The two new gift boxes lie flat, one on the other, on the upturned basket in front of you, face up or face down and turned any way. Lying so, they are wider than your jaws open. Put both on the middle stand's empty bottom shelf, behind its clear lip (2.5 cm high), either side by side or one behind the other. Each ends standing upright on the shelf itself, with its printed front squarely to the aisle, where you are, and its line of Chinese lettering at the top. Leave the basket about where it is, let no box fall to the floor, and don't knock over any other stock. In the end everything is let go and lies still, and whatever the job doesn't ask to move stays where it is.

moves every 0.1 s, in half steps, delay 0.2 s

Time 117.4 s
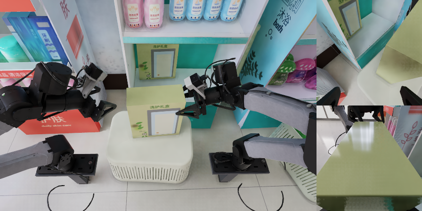C555 R517637351404527490489498599069 L459626347560558555568500426092

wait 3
R500500502498502500514
R500500504498502500510
R500500504498502500509
R499494510512500503500
R497488514518500505500
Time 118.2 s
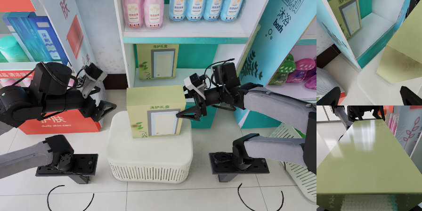C555 R518638349405527488490508599079 L459626347560558555568500426092

R497488514520500505500
R497488514520502505513
R497490514518502503513
R497488514518502503508
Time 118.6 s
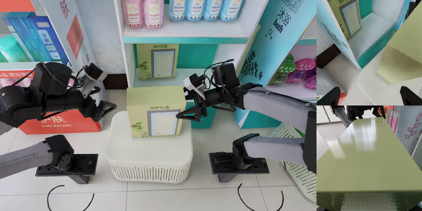C555 R518638349405527487489509599084 L459626347560558555568500426092

R497486516518502505500
R497486514516502503500
R497488512512502503500
R488490507508502508500
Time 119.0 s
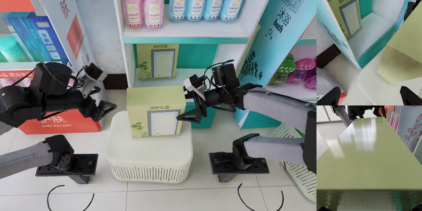C555 R518638349404527488489505599091 L459626347560558555568500426092

R480490507505504514500
R472494504499504518500
R470494502495504520500
R475490509495506516500
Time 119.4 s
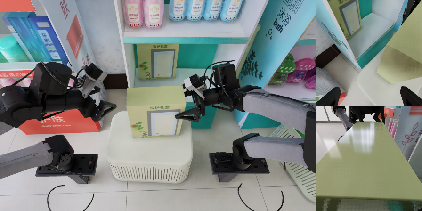C555 R516638350403522489488499599091 L459626347560558555568500426092

R477492511493506514500
R479492511493508514500
R478498507491506514500
R484498507491508510500
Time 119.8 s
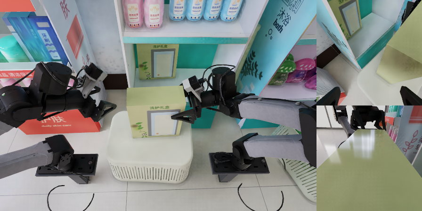C555 R512637350402515488488498599091 L459626347560558555568500426092

R481494509493508512500
R481492509495508512500
R483500509491508510500
R489498509494508508473
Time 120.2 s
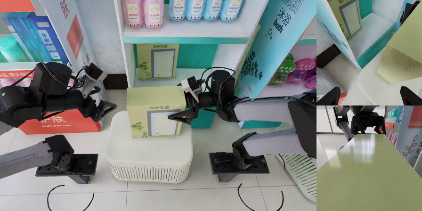C555 R509636349401508487487498599091 L459626347560558555568500426092

R493496510494508504473
R496500508494508502485
R495500510494508500493
R495500510494508500494
